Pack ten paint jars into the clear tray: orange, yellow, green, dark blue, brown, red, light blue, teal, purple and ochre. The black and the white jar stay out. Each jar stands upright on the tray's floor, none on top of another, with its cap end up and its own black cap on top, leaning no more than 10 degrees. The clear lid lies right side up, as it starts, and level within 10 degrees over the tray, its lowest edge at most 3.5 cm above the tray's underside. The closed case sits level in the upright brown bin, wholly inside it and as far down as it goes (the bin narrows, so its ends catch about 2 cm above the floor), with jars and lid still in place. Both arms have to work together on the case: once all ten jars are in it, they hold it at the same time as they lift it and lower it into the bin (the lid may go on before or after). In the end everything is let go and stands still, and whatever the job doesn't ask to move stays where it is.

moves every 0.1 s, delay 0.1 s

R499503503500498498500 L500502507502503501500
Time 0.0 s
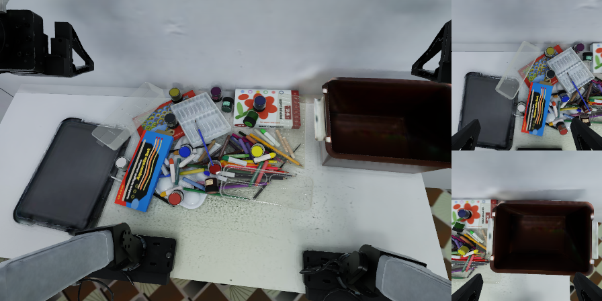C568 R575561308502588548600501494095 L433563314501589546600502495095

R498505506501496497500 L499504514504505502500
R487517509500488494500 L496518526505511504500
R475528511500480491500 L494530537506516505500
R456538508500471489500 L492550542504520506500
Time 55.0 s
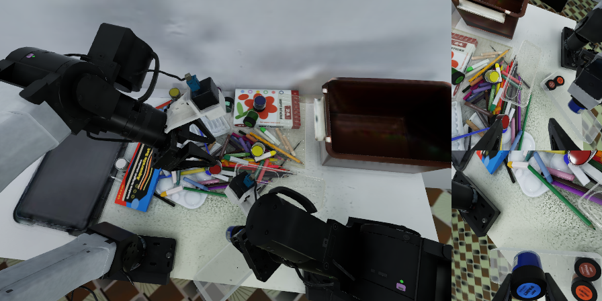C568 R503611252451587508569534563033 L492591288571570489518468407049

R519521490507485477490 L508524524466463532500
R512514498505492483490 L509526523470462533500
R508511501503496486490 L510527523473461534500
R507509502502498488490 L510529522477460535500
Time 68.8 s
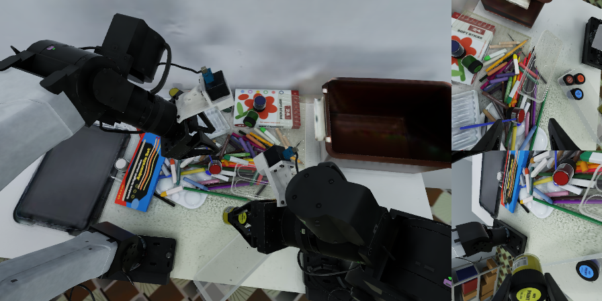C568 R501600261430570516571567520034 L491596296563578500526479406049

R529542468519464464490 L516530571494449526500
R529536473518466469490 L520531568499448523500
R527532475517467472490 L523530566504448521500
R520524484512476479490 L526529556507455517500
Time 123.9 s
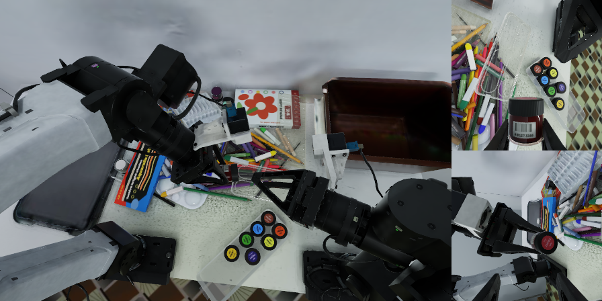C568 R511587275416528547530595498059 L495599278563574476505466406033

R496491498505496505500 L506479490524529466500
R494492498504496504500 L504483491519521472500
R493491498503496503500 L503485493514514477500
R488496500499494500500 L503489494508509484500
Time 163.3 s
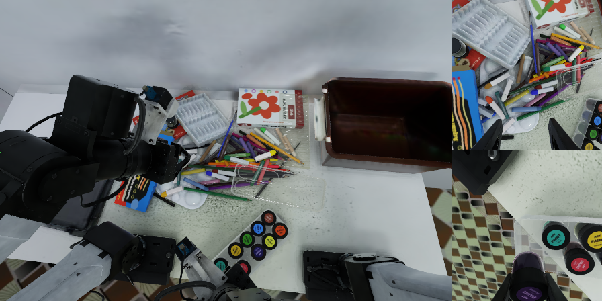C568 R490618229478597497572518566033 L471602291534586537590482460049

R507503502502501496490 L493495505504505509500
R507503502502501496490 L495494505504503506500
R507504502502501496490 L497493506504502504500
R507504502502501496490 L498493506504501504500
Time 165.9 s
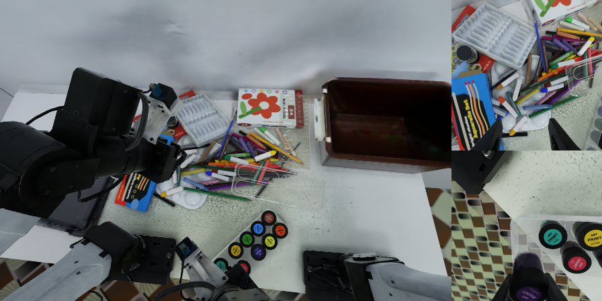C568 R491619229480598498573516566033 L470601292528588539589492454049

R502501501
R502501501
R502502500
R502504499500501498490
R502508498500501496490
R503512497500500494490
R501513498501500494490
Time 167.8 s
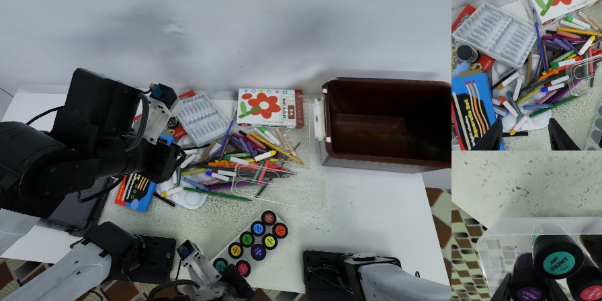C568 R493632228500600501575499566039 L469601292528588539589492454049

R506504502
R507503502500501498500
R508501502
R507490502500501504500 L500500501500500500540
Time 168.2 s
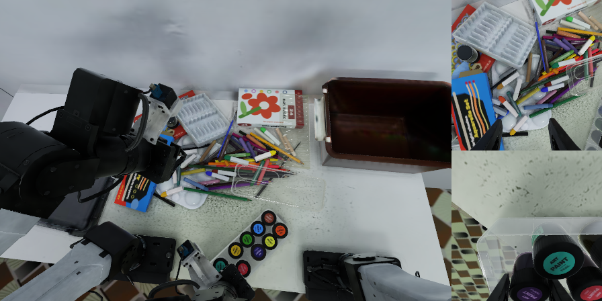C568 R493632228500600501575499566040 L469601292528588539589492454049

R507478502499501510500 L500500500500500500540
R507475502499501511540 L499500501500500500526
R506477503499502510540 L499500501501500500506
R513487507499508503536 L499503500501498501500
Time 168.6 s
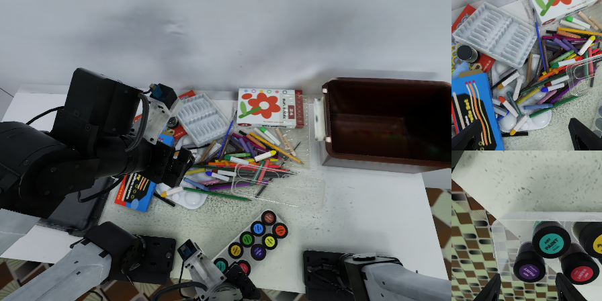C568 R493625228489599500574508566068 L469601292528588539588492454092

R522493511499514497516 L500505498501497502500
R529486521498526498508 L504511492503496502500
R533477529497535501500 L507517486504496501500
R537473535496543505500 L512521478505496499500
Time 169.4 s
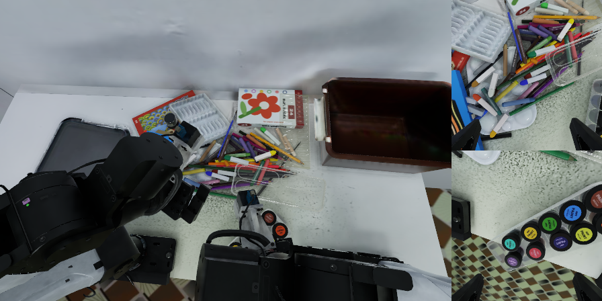C568 R505610245474596505596525511094 L479608279532584543583497444094

R538514525493549510500 L523516473509495486500
R536524523493548511500 L525514471508496483500
R534530521493547512500 L526513469506497480500
R528531518495541512500 L526512468503498478500
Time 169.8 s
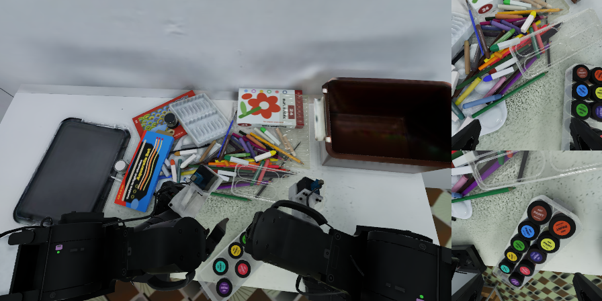C568 R518614253468594513586534462094 L488613265545577544576493435094

R522529516497535512500 L526511467501500476500
R512520511499523509500 L524512466499501476500
R506512509499515506500 L523513464497503476500
R501507506498508500500 L516514470496504480500
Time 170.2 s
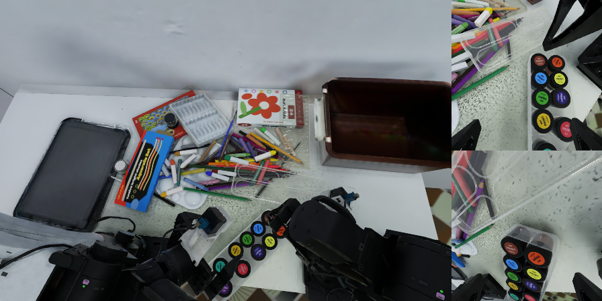C568 R526622257463590522563542435094 L497619248566565537563479425094

R501507504497505496500 L511515475496504483500
R501508501496502495500 L507509486497502488500
R500505502498502497500 L504506494499500493500
R498500503 L504503501501497497500
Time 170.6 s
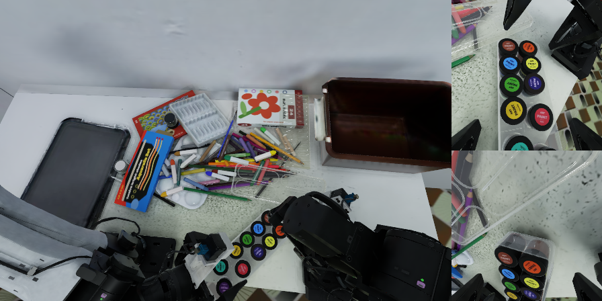C568 R527624257470593519563535431094 L499623240575560529554471421094

R497498504 L503505505503495501500
R498498503 L501508507504495503500
R498498503 L501504506503496502500
R498498503 L502498505501496499500
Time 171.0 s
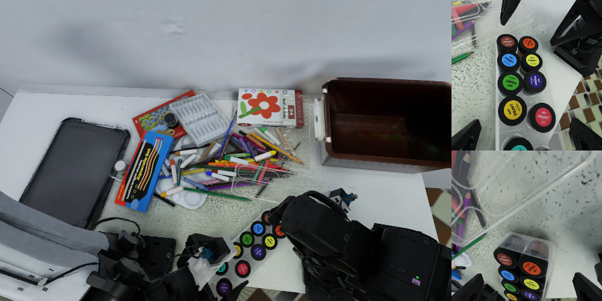C568 R527625257470593519563534431094 L499626240572562532556476420094

R498498503 L503497504501497498500
R498498503 L502497504501497498500
R498498503 L501498505501497498500
R498498503 L501498505501497498500
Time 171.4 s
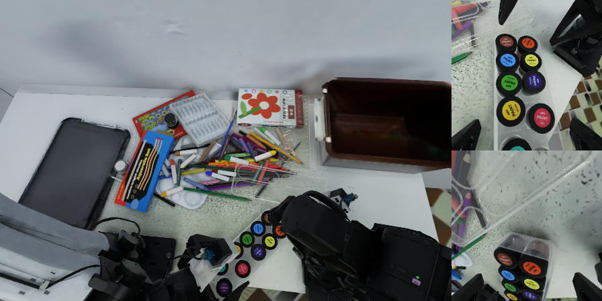C568 R527625257470593519563534431094 L500625240572562532556476420094

R498498503 L501498505501497498500
R499499503 L501498505501497498500
R499499503 L501498505501497498500
R499499502 L501498505501497498500
R499499502 L500498505501497498500
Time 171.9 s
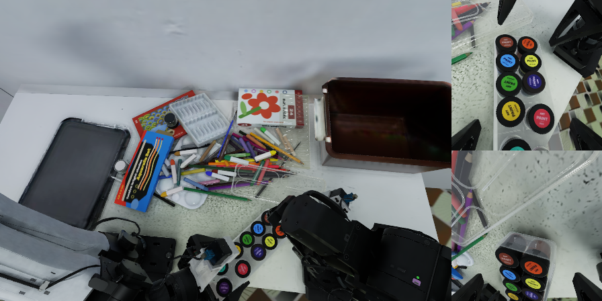C568 R527624257469593519563535431094 L500625240572561532556476421094

R499499502 L500499504501497499500
R499499502 L500500503
R499499502 L499501502
R500499502 L500500501
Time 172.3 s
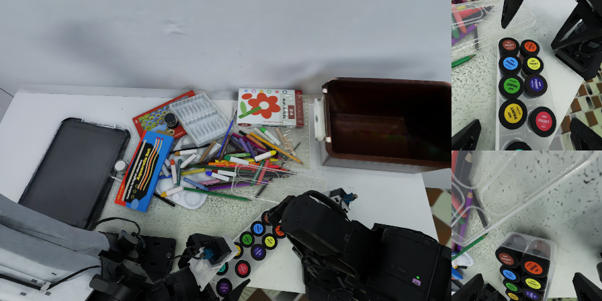C568 R527624257469593519563535430094 L500625241572560534557476421094

R500499502
hold
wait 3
R500499502501497499500 L506496497500503499500
R501499503502493498500 L512493494500505498500
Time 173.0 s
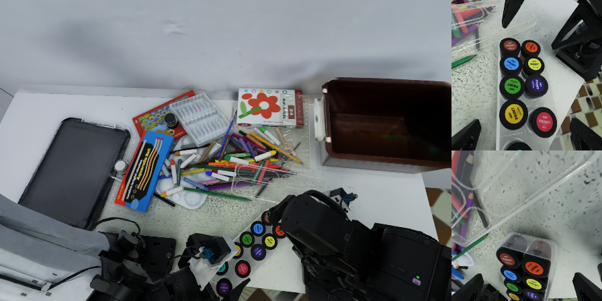C568 R527624257469593520562535430094 L500625241572560535557476422094

R507501510501493494500 L520494501503504501500
R512503517501494490500 L525498507505502504500
R516506518498498488500 L522505512506499508500
R516508516496500488500 L517509513506499509500
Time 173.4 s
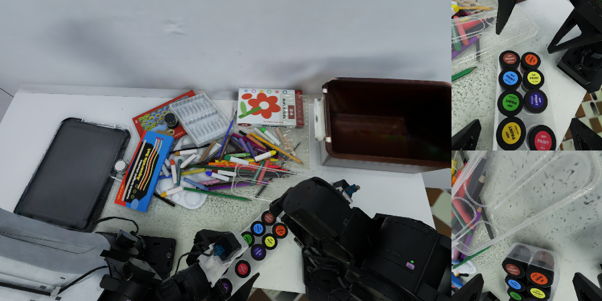C568 R530624263477595521565531430094 L506624245569560541562482423094

R512507510496500492500 L510508507503500507500
R509505505497499495500 L505505503501502504500
R504503501499498497500 L503503498500503502500
R502501499500497499500 L501503497499503502500
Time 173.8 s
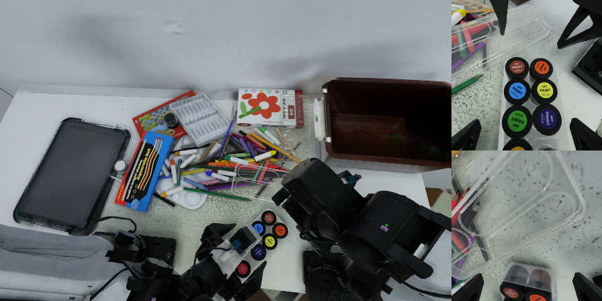C568 R533626266485597518564523427094 L508626248564562545564489424094

R501501498499497499500 L500503497499503502500
R501501498 L500502497499503502500
R501501498 L500502497499503502500
R501501498 L500502496499503502500
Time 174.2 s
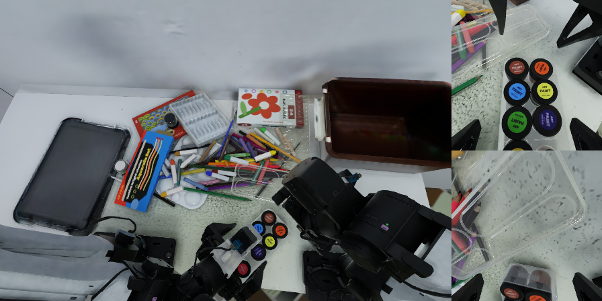C568 R533626266485597518565523428094 L508626248564562545564489424094

R501501498 L500502496499503502500
R501501497 L500502496499503502500
R501502497 L500503497499503502500
R501502497 L500503497499503502500
R501502497 L500503497499503502500
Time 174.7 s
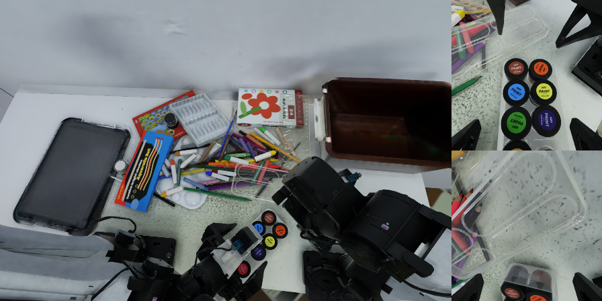C568 R533626266485597518565523428094 L508626248564562545564489424094

R501502497 L500503497499502502500
R501502497 L500503496499502502500
R501502497 L500502497
R501502497 L499502497
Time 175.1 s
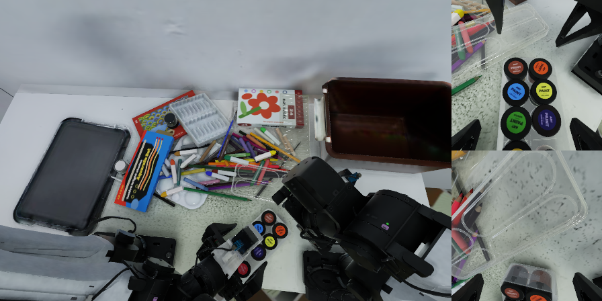C568 R533626266485597518565523428094 L508626248564563545564490424094

R501502497 L499502497
R501502497 L499502497
R501501498 L499502497
R500501498 L499502497
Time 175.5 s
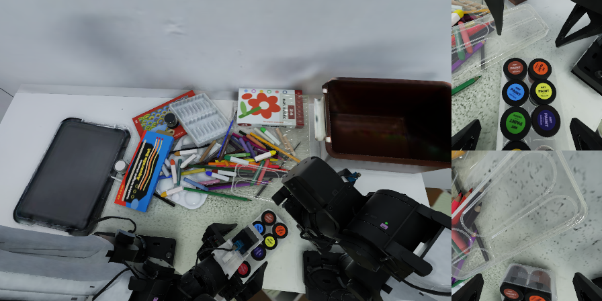C568 R533626266485597518566523428094 L508626248564563545564490424094

L499502498
L499502497
L499502498
L499502498
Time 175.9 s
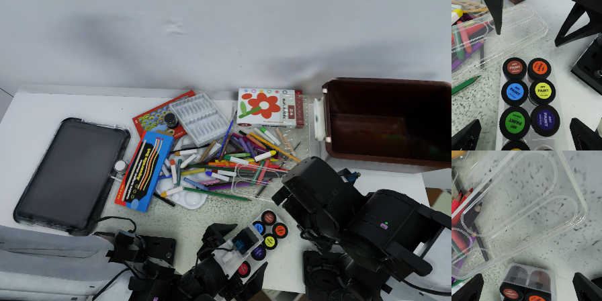C568 R533626266485597518566523429094 L508627248564563544564489424094

L499502498
L499502498
R497500498499503501500 L495503499499500502500
R494499497498505501500 L491505501499498503500
R487500492495506500500 L486506497500497504500
R480500488493505499500 L483506494500497505500
R477501485493501497500 L486503489501499504500
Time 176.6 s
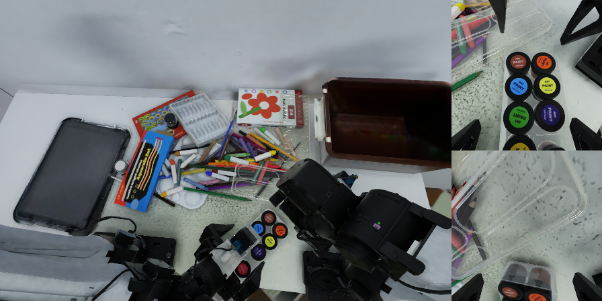C568 R530627264487598513566519427094 L506628246562566544564491424094

R479502484493499496500 L488501490502499503500
R486502489495500496500 L493501495503499503500
R491502494496502496500 L497501500503498503500
R495503498496503496500 L501503505504496504500
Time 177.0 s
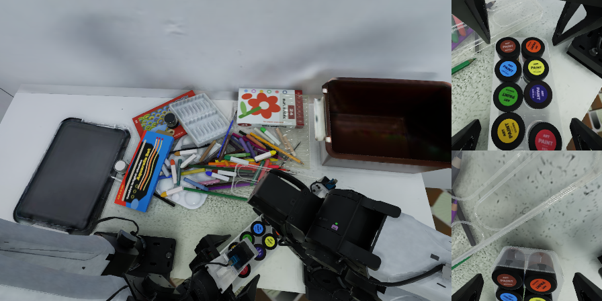C568 R525628260491599507570511429094 L504628242561567542562492422094

R497505500496503494500 L503505506505496505500
R499507500496502494500 L503507507505495505500
R500507500496502493500 L501508509505495505500
R500505499497502495500 L499506509505496504500
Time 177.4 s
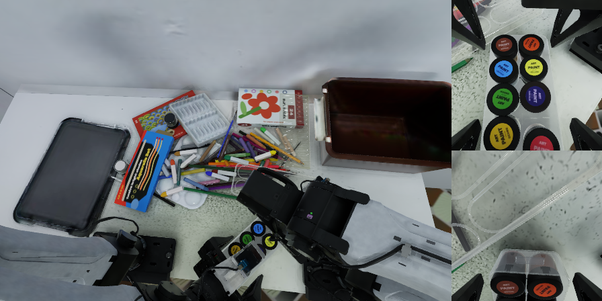C568 R524630260498600502569503428094 L506631242556570545564499423094

R500503499498502497500 L498504508504496502500
L498501507503497501500
R501500498 L497500507503497500500
R502500498 L497499507503498500500
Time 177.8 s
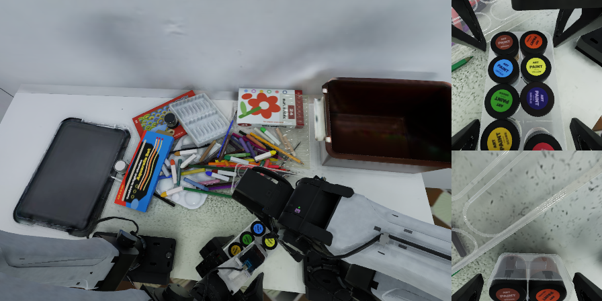C568 R524631260500600501569501428094 L506632242554570547565501424094

R502500498 L497499507503498500500
R502500498 L497499506503498500500
R502500498 L497500506503498500500
R502500498 L497500506503498500500
R502500498 L497500506503498501500
R502500498 L497500506502498501500
R502500498 L497500506502498500500
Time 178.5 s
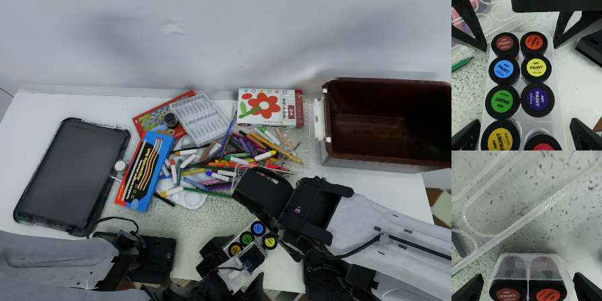C568 R524631260500600501568501427094 L506632243554570547565501424094

R502500498 L497500506502498500500
R502500499 L497500506502498500500
L497500506502498501500
L497500506502498500500
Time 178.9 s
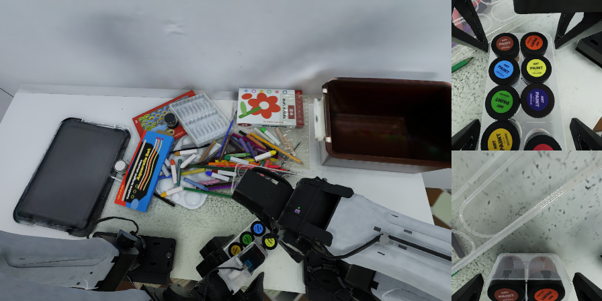C568 R524631260501600501568500426094 L506632243554570547565501424094

L497500506502498500500
L497500505
L497500505
L497500505
L497500505
L497500505
L497500505
L497500505
L497501504
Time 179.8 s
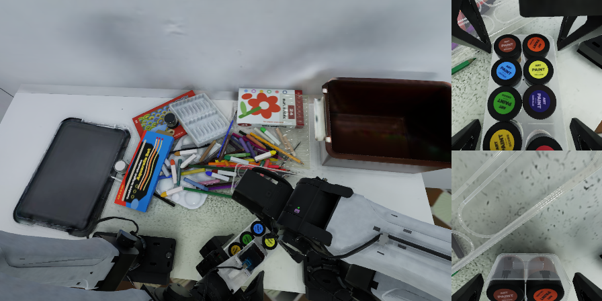C568 R524631260501600501568500426094 L506631243553569549566501425094

L497501503
L497501502
L497501502
R499500500 L498502501501500501500
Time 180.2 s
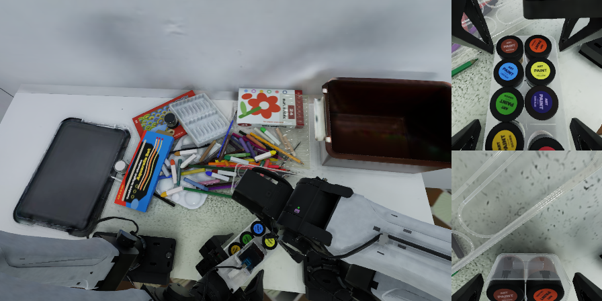C568 R524631260501600501568500426094 L506631244553569549567502426094

L499503501501501502500
R499501500499500499500 L498505501502501503500
L498506500502501504500
R499501500 L499505500502501503500
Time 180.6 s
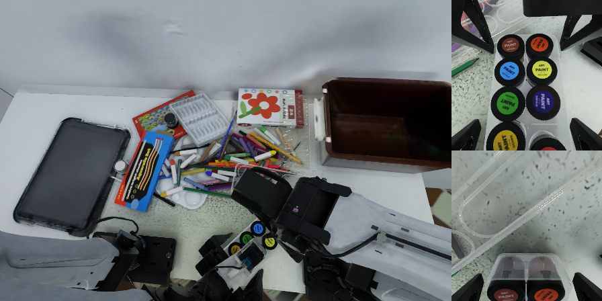C568 R524631260502600500568499426094 L506632244552569550567503426094

R500501500 L500503500
R500500500500500499470 L501500499501501501470
R500500500500500500470 L501500499500501500470
R500500500500500500484 L501500499501501501484
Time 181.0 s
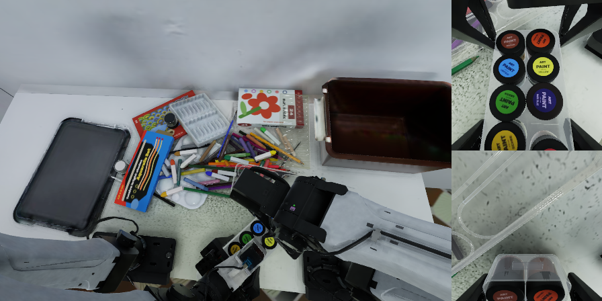C568 R524631260502600500568498427079 L506633244551570550567505426079

R500500499499501500487 L500500499501501501487
R500500499499501500487 L499500500501501501487
R501500498499501499487 L499500500501501502487
R503496496498500498490 L497498501502502503490
R506493495497500497490 L495496503503502505490
R508481496497500496490 L495485503504503506490
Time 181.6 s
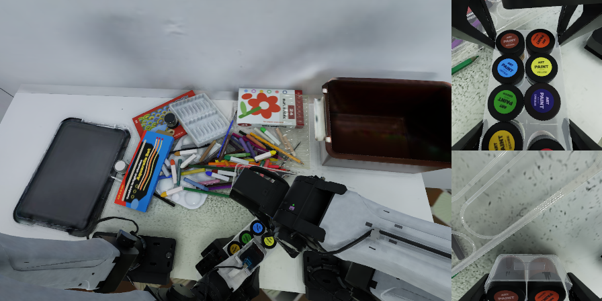C568 R524631260503600500568498427077 L506633244551570550567504426077

R509471496497500496490 L495476504504505507490
R511462499498501497490 L499467506504508507490
R513458502498502498490 L503462508504511507490
R515458506499502498490 L507461510504513506490
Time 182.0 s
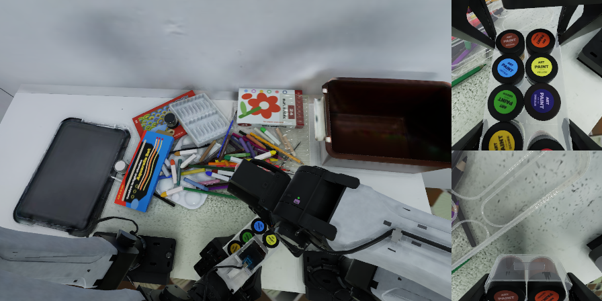C568 R524623261504600500568497427077 L506625245552569550567503426077

R515459509499502499490 L510461510504515505490
R517461512499503499490 L513463512503517504490
R519461514500504499490 L517463513503518503490
R521462517500504499490 L521463514503520502490
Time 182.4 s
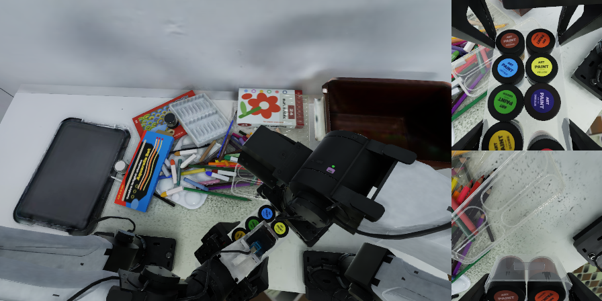C568 R528611267505600500565497424077 L509613251554569548564503423077

R523464519501505499490 L524463514502521500490
R525466521501506499490 L528464516502522499490
R526468523501506498490 L530464517501523497490
R528470525501506498490 L534465518501522496490
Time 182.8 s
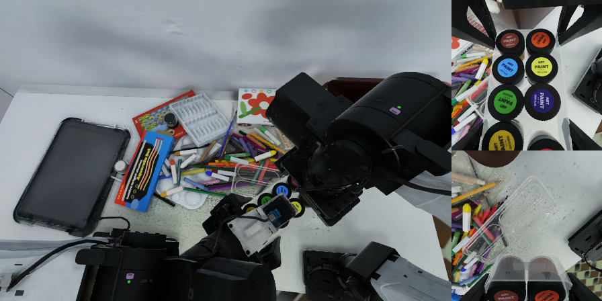C568 R534600275505600501558498418077 L514602261558568544557504418077

R531471527501507498490 L537465520501522495490
R535473528502508497490 L541466521501523494490
R537474529502508497490 L542467523501523492490
R539477529503509496490 L544468524501523492490
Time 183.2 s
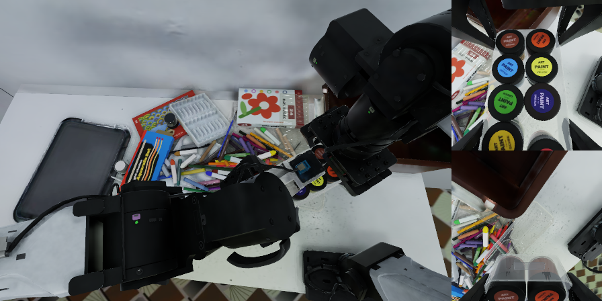C568 R544591284506600501549498413077 L522594273563568537548504412077

R541478530503510496490 L546469524501523491490
R545480530504511496490 L549470525501522491490
R547481530504511495490 L551471526501522490490
R550483530504512495490 L553473526501522490490
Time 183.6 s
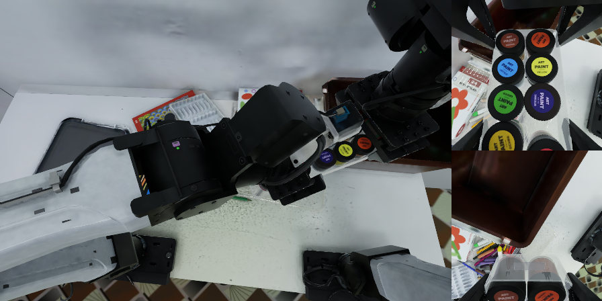C568 R556586294507600500536498407077 L533588286569567528535503407077

R552485530504512494490 L554474526500521490490
R555487529505512494490 L557476525500521490490
R557489527505513494490 L558477523499521490490
R561491525504514493490 L560478521499521490490
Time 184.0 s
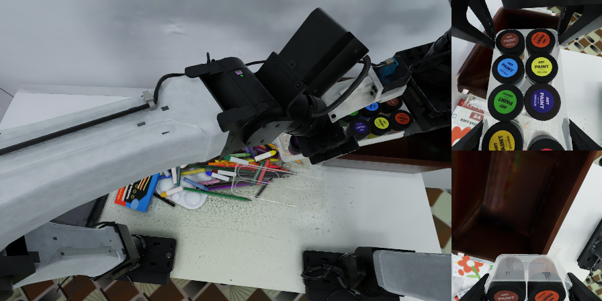C568 R573582303510599500522497402077 L548586298574565518521503402077

R562492524504514493490 L561479520498521490490
R565495521504514493490 L562481517497520490490
R567498518504514492490 L563483514496519491490
R560501512502513493490 L558490510495516491490
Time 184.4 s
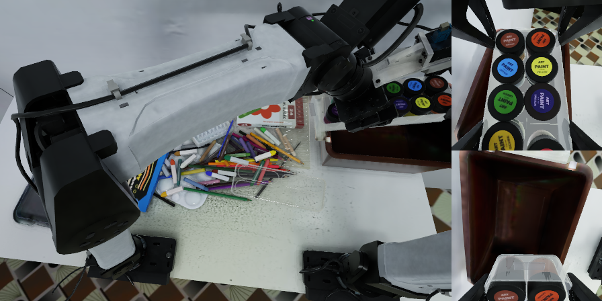C568 R595582310513599498503498400077 L570586310578563504503503400077

R554503510502512494490 L552495509495513492490
R537503506502508495490 L535498503494509493490
R523501503502505496490 L522500499494506494490
R511497501502503497490 L510496496495504495490
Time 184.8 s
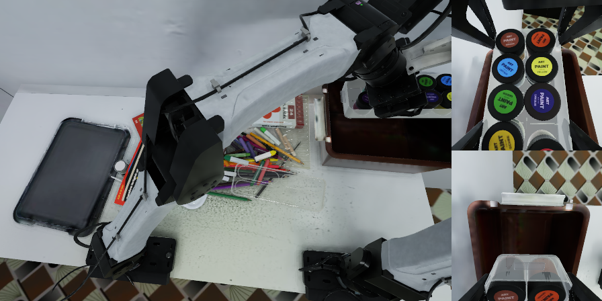C568 R607584312516599495494496400077 L583589314579561496494502400077

R507495502503502497490 L505493496495503495490
R507495502503502497490 L505492496495503495490
R507495502503502497490 L505492496495503495490
R507495502503502497490 L505492495495503495490
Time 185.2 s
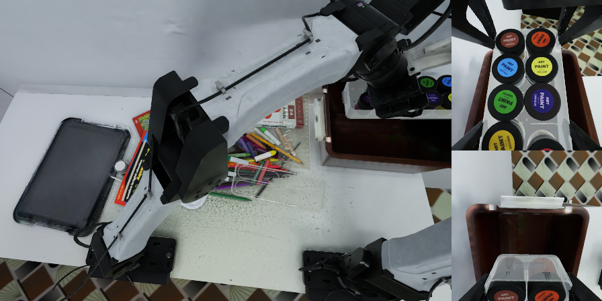C568 R608585312516599495494496400077 L583589314579561496494502400077

R506495502503502497490 L505492496495503495490
R506495502503502497490 L505493496495503495490
R506495502503502498490 L505492496495503495490
R506495502503502498490 L505492496496503495490
R506495502503502497490 L505492496496503495490
R506495502503502498490 L505493496495503495490
R506495502503502498490 L505493496495503495490
R506495502503502498490 L505493496495503495490
R506496502503502498490 L505493496495503496490
R506496502503502498490 L504493496495503496490
R505496503502501498490 L503493496495502496490
R503496504503501498490 L501494496495502496490
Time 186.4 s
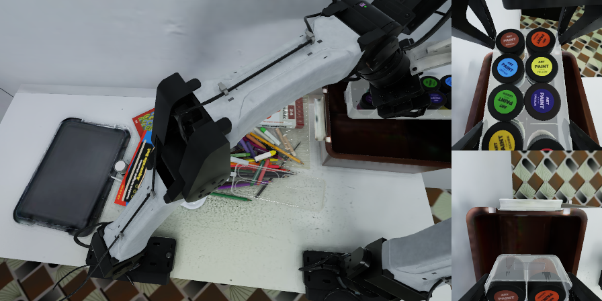C568 R608584311517598495493496400077 L584589314580560495493502400077

R503497504503501498490 L501494496495502496490
R502498503 L501495496495502497490
R502498503 L500495496495502497490
R502498503 L500494496495502497490
R502498504 L500494496495502497490
R502498504 L500494496495502497490
R502498503 L500495496495502497490
R501498503 L500494496495502497490
R502502505503501499490 L501497497496502497490
R503506507504500499490 L502499497496502497490
R503518507504500501490 L503509497497502498490
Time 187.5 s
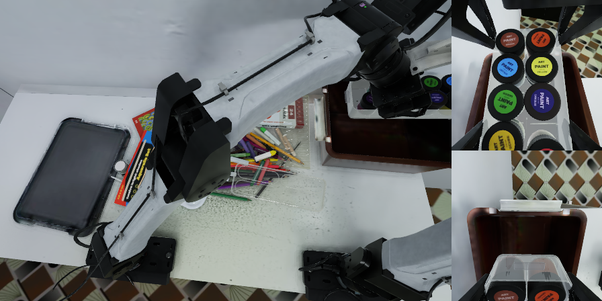C568 R609584311517598495493496400077 L584589314580560495493502400077

R504529507505500502490 L504517498498502499490
R505537506506501502490 L506524498499502500490
R507538505508501502490 L509526498500502499490
R508537506509500501490 L510525499501502499490
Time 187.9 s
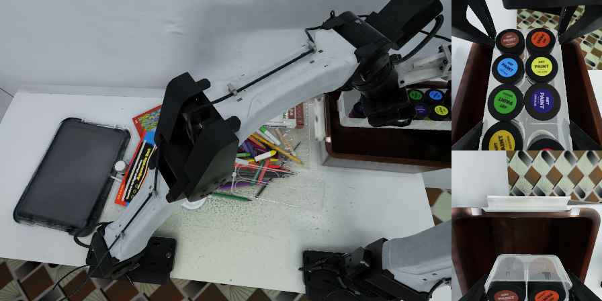C568 R608595310511599492492493401077 L584599312576564492491498400077

R508537508509500501490 L510525501501501499490
R508537510510499501490 L510525503501500499490
R507538510509498501490 L510526504501499499490
R506539510508498502490 L510527503500499500490
